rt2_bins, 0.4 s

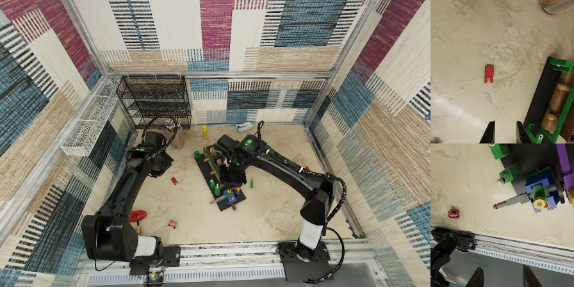R 210 13 211, -12 30 -95, -7 -95 -29, 38. L 323 274 188, 39 -4 -92, 64 -70 30, 20. Camera -111 61 889, 62 -2 -78, -3 -100 0

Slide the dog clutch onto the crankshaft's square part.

0 122 160 121 127 104 179 150 128 128 128 128 128 128 200
